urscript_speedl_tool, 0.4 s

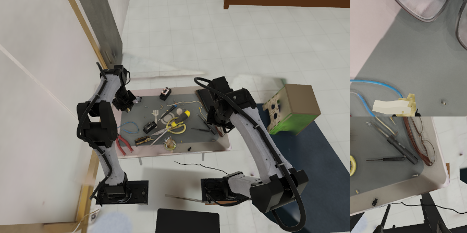R 161 670 333, 6 97 24, 97 0 -24, 44. L -252 806 474, 0 100 -3, 77 2 64, 13. Camera 883, -2 88 47, 100 2 0

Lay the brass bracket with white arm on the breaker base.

speedl(in_tool([-0.067, -0.064, 0.066, -0.07, -0.17, 0.23]), a=5) # right
rq_move(167) # right
speedl(in_tool([-0.118, -0.010, -0.010, 0.01, -0.03, 0.31]), a=5) # left
rq_move(237) # left
